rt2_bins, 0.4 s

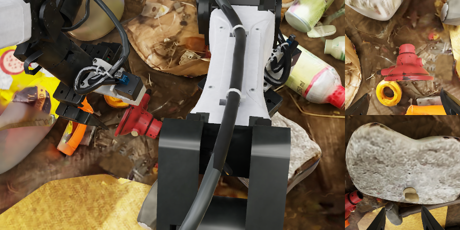R 379 -56 116, -4 0 -100, -36 -93 1, 46. L 365 154 83, 13 -40 -91, -99 3 -15, 92. Camera 55 -174 781, 40 28 -87, 41 -90 -10

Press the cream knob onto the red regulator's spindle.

0 128 129 127 130 130 128 127 128 128 128 128 128 128 0
